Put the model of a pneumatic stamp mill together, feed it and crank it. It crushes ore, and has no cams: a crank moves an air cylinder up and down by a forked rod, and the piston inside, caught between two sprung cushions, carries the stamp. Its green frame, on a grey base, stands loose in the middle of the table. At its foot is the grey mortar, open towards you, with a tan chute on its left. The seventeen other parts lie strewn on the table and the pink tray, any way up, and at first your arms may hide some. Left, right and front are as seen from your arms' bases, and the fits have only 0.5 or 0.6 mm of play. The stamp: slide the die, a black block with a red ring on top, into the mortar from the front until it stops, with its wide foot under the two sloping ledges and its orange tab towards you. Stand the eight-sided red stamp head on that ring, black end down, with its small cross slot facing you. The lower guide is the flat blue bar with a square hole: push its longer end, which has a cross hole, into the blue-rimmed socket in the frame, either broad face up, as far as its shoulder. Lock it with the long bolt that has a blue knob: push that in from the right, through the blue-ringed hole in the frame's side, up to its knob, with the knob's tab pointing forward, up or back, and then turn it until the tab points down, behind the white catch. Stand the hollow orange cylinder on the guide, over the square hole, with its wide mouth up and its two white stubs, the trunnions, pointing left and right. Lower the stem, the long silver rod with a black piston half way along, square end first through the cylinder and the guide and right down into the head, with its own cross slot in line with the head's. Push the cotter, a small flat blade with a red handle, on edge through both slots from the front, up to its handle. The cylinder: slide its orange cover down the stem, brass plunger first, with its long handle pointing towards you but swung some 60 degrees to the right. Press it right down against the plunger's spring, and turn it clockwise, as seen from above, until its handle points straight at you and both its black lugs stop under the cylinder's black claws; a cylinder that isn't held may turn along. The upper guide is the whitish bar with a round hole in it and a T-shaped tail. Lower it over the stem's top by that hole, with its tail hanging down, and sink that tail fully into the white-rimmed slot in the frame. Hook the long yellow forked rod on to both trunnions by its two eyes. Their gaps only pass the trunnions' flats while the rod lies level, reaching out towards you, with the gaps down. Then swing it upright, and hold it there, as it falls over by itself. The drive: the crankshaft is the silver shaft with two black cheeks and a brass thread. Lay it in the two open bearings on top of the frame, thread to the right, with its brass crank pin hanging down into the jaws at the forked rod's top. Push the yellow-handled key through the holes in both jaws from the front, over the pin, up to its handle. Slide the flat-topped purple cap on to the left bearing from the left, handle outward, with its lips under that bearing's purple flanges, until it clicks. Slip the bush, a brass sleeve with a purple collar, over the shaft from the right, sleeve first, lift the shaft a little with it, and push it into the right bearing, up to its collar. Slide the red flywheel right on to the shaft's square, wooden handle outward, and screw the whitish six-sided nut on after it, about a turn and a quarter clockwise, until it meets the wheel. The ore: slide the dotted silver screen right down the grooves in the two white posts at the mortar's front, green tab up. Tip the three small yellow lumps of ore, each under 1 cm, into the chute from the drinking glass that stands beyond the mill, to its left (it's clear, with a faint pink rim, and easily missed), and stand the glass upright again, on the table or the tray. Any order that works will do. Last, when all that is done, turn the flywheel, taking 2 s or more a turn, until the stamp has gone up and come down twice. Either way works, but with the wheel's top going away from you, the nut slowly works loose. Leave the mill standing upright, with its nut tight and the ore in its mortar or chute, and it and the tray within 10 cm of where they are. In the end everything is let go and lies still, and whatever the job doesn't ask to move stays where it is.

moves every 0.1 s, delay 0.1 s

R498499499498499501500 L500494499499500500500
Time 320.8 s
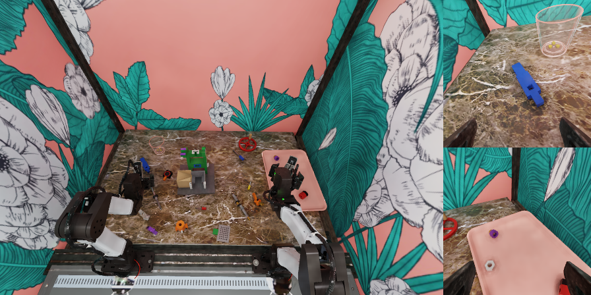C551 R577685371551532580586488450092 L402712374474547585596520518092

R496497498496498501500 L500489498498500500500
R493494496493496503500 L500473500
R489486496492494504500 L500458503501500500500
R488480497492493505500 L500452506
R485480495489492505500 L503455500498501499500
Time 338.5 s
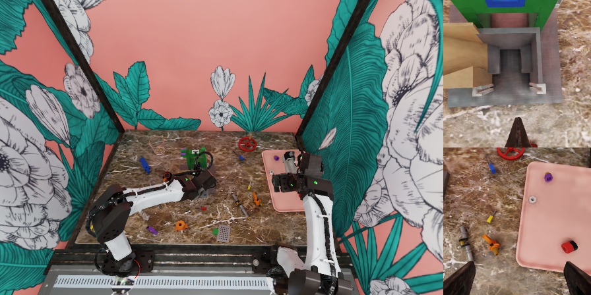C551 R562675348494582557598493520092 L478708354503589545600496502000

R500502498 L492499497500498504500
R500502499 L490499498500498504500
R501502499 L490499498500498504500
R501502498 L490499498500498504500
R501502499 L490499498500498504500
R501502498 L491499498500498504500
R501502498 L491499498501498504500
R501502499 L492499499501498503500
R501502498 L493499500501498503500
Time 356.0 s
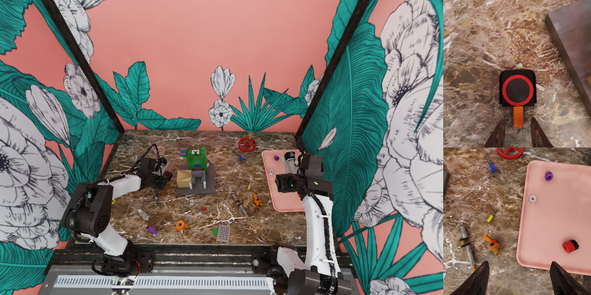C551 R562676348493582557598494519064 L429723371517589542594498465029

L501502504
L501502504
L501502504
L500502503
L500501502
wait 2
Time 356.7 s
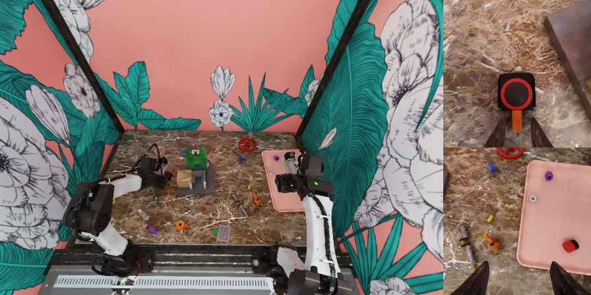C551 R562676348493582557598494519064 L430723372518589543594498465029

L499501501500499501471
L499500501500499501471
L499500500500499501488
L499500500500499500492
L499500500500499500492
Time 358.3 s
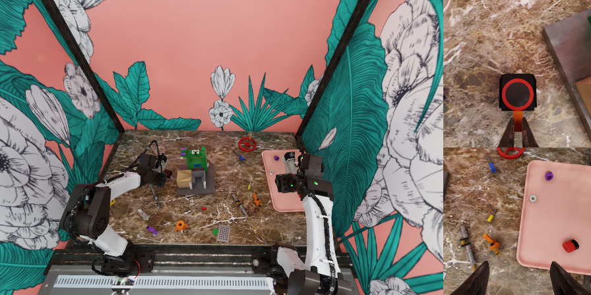C551 R562676348493582557598494519064 L430716373516589543594499467010

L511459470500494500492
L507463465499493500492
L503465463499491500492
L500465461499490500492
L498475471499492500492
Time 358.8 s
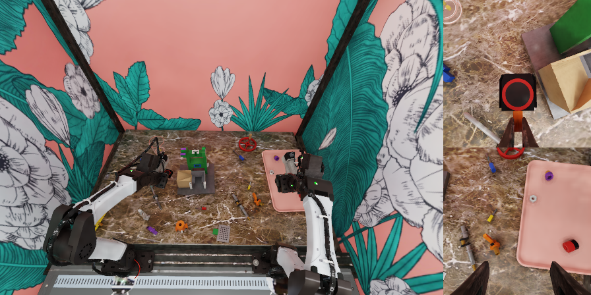C551 R562676348493582557598494519064 L436702362514588544596499471010

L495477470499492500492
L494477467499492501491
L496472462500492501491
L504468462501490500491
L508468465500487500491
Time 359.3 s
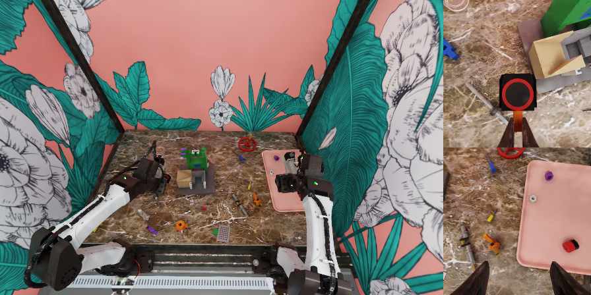C551 R562676348493582557598494519064 L438693350512589544597498478010

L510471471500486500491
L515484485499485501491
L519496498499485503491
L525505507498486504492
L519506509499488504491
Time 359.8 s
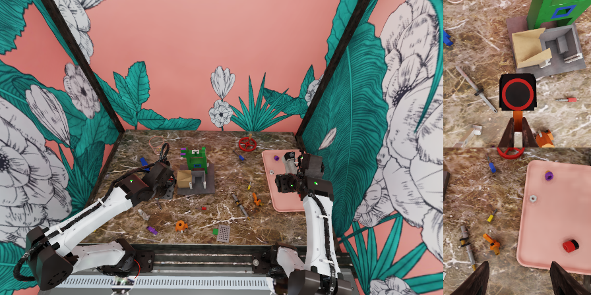C551 R562676348493582557598494519064 L449687343508590543599497487010

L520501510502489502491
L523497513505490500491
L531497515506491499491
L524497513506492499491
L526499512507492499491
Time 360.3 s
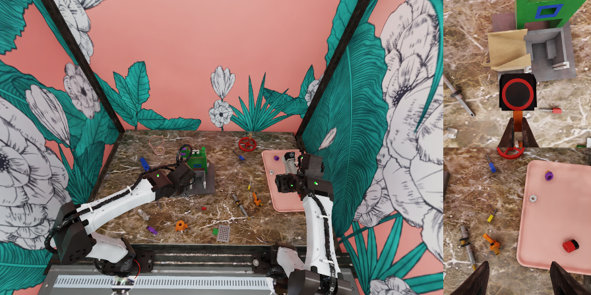C551 R562676348493582557598494519064 L462692346504591541600498495010

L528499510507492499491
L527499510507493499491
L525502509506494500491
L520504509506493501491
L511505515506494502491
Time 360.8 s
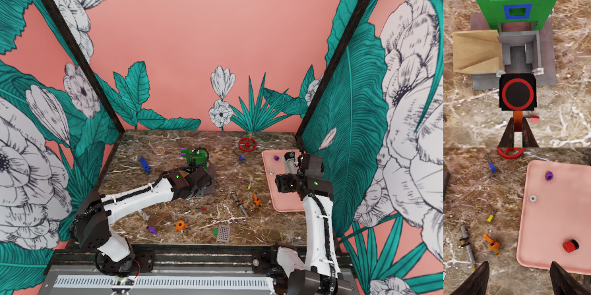C551 R562676348493582557598494519064 L475696348503590544600496500010

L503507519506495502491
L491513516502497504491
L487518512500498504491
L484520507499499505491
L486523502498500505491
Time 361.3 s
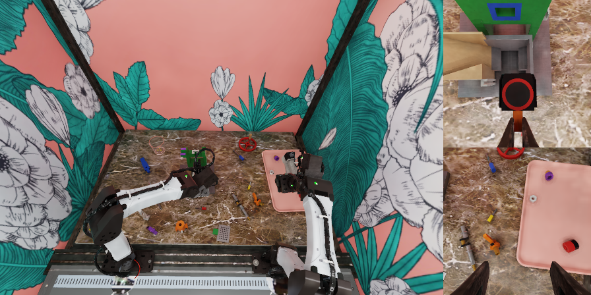C551 R562676348493582557598494519064 L478701352502589545600496504010

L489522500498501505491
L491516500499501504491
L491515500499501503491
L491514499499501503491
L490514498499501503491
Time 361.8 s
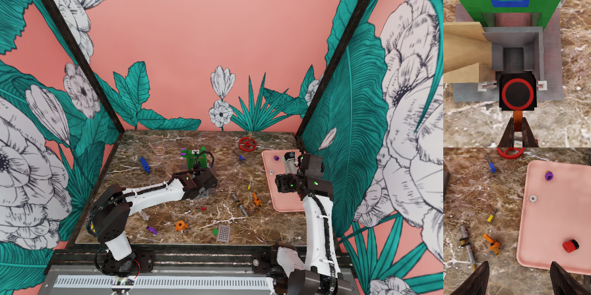C551 R562676348493582557598494519064 L477707353501590544600498504010

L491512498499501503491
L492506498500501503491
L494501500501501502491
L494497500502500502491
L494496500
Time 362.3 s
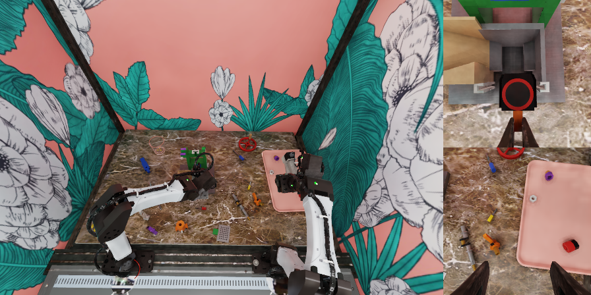C551 R562676348493582557598494519064 L478709353502589545600496504010

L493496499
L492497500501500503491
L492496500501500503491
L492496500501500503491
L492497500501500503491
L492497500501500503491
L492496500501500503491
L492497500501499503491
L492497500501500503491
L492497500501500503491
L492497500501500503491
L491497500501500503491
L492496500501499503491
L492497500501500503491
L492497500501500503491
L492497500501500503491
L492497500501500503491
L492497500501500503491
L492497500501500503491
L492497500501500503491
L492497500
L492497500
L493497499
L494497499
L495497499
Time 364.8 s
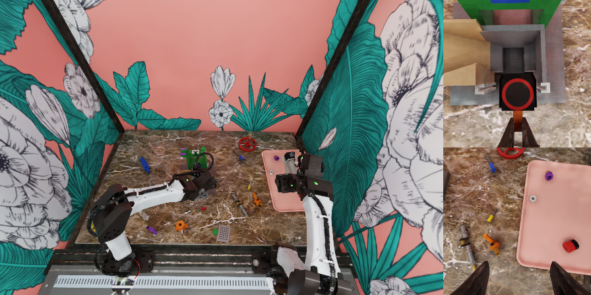C551 R562676348493582557598494519064 L477709353500589545600498503010

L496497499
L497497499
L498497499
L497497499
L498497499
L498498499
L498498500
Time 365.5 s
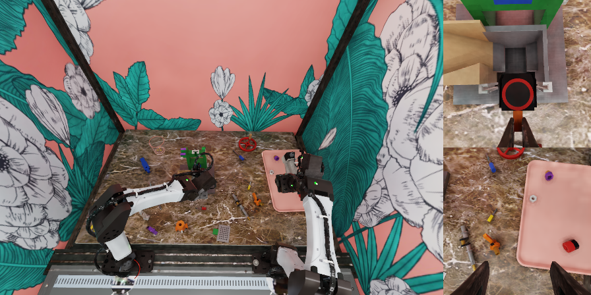C551 R562676348493582557598494519064 L476709353500589545600499503010

L498498500
L498498500
L499498499
L499498499
L499501500
L498503501
L498506501501499500491
L499508502
L501509504
L503510505
L503511505
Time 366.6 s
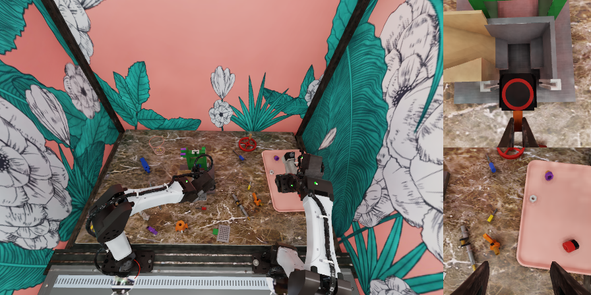C551 R562676348493582557598494519064 L475711352499589545600500503010

L503513505
L502515504
L502517504
L501516504
L501517504
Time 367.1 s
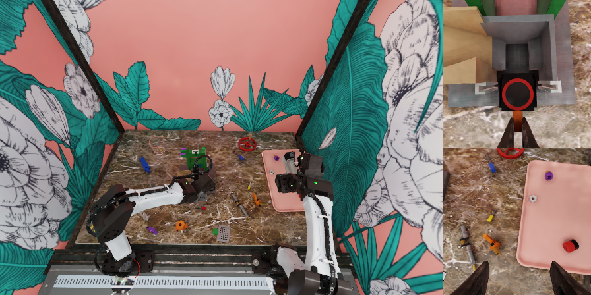C551 R562676348493582557598494519064 L476713353500589546600498503010

L501516503
L501515503
L501515503
L501516503
L501514503
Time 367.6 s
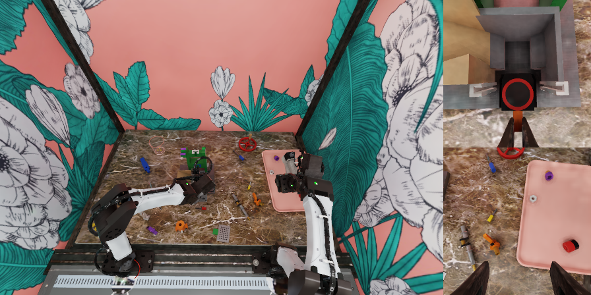C551 R562676348493582557598494519064 L476715353500589546600498503010

L500513503
L501510503
L501510503
L500510502
L500510502
L500510502
L500510502
L500510502
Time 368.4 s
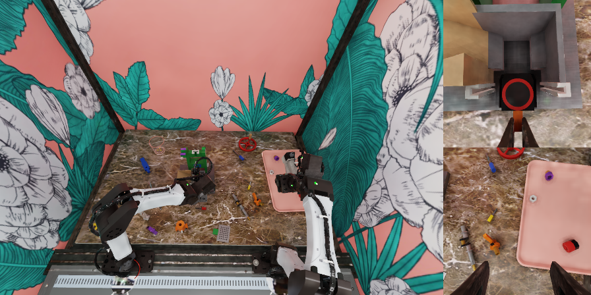C551 R562676348493582557598494519064 L476716353500588547600498503010

L500509502
L500505501
hold
hold
hold
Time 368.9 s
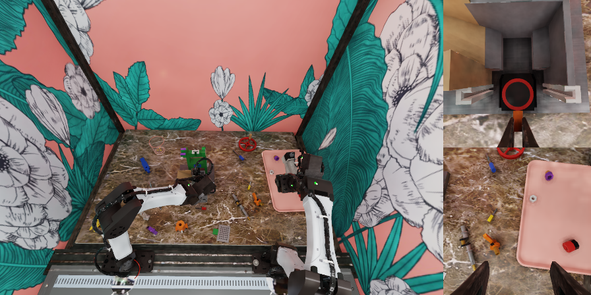C551 R562676348493582557598494519064 L476719353499589546600499503010

L500500501
L500501502
L500501502
L500502503
L500502502
L501501502
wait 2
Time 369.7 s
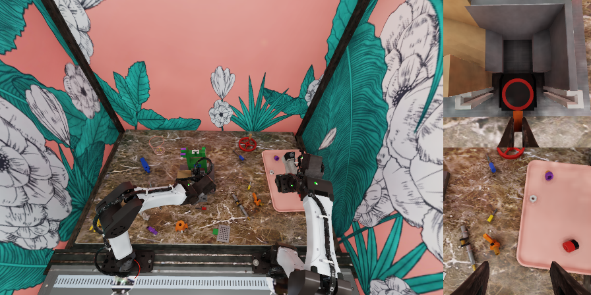C551 R562676348493582557598494519064 L476719354499589546600499504010

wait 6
L501500501
L501500503
L501500504
L500500505
L500500505
L501500505
L501500503
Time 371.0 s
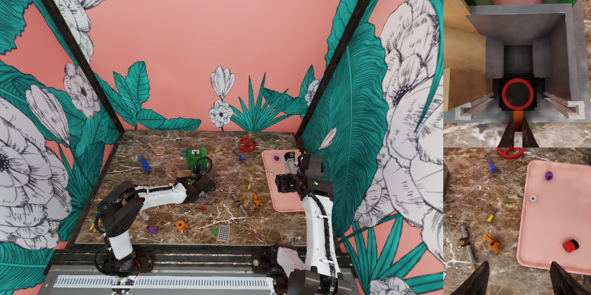C551 R562676348493582557598494519064 L476719356499588547600499504010

L501500502
hold
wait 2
L500500503
L500500507
L500500510
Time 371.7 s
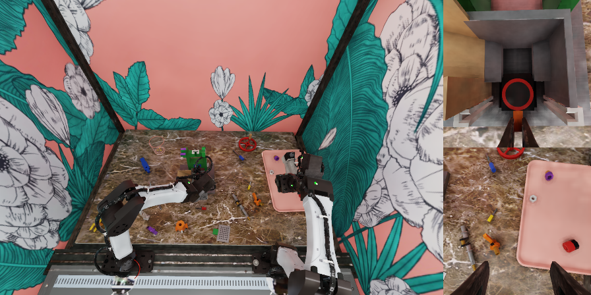C551 R562676348493582557598494519064 L476719357499588547600499504010

L500500511
L500500511
L500500510
L500500506
L500500506
